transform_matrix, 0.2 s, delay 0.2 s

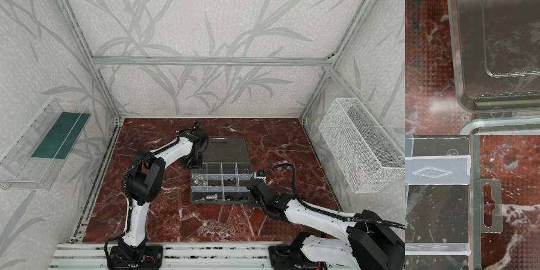R 240 -184 46, 62 0 -79, 1 -100 1, 3. L 366 105 46, 12 1 -99, -4 -100 -1, 25. Camera -117 51 886, 63 0 -77, 0 -100 0
right matrix: 0.788 0.007 0.616 0.240 0.009 -1.000 -0.001 -0.184 0.616 0.006 -0.788 0.046; gripper: 0.003
left matrix: 0.992 -0.042 0.118 0.366 -0.044 -0.999 0.009 0.105 0.117 -0.014 -0.993 0.046; gripper: 0.025

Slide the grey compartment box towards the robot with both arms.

right matrix: 0.782 0.007 0.623 0.242 0.009 -1.000 -0.001 -0.182 0.623 0.006 -0.782 0.047; gripper: 0.000
left matrix: 0.997 -0.014 0.079 0.358 -0.014 -1.000 -0.004 0.105 0.079 0.003 -0.997 0.047
